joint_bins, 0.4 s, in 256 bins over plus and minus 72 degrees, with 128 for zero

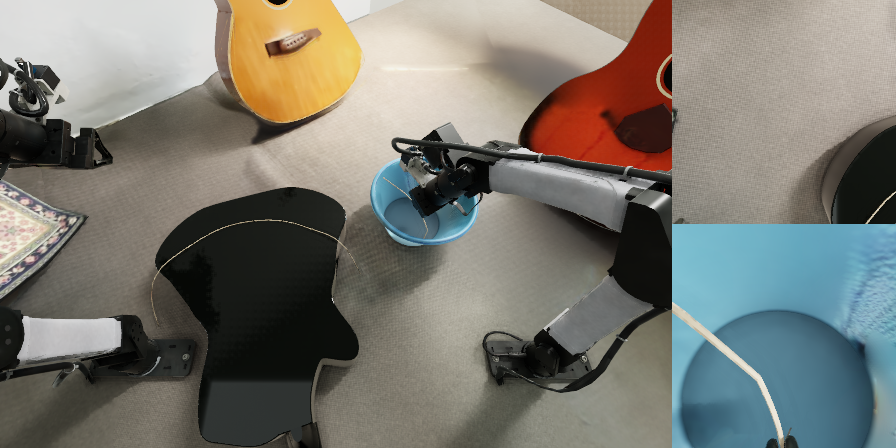R joints 33 101 70 -38 1 1, 332 -183 76, 31 20 -93, 54 -84 0, 2. L joints 12 77 98 -85 5 11, 272 444 300, 45 0 -90, 0 -100 0, 92. Camera -88 11 708, 50 0 -87, 0 -100 0

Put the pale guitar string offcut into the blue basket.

128 130 127 131 129 129 0 128 128 128 128 128 128 255
